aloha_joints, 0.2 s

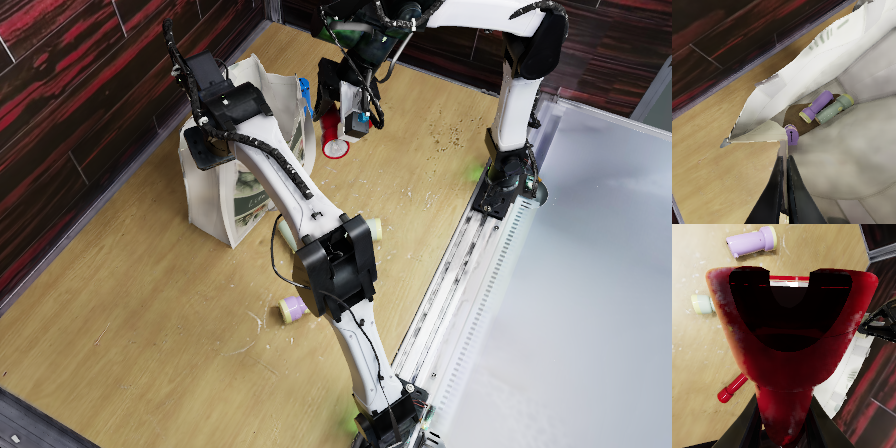R joints 35 96 109 -75 -3 -87, 305 -68 281, 35 32 -88, 75 47 47, 36. L joints -29 120 132 -68 0 6, 452 66 252, 48 -25 -84, -55 -84 -7, 3. Camera -17 518 969, 25 -48 -84, -89 -46 0
[-0.501, 2.089, 2.299, -1.190, -0.001, 0.109, 0.03, 0.619, 1.675, 1.904, -1.304, -0.050, -1.514, 0.40]

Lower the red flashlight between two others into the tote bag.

[-0.502, 2.092, 2.291, -1.216, 0.005, 0.103, 0.00, 0.500, 1.789, 2.147, -1.354, -0.124, -1.699, 0.00]
